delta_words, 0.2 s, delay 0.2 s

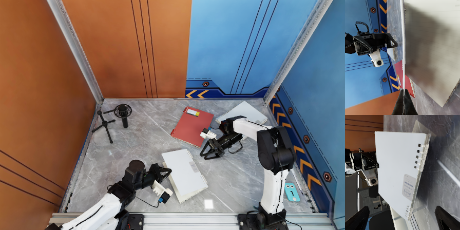R 154 780 380, -82 42 -40, 35 91 22, 94. L -19 773 302, 82 38 44, -33 93 -18, 2. Camera 890, 0 77 63, 100 0 0

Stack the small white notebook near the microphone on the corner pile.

R left 1 up 1 tipnear 1 open 1 L right 3 up 6 near 1 tipaway 1 cw 1 tipright 1 close 2
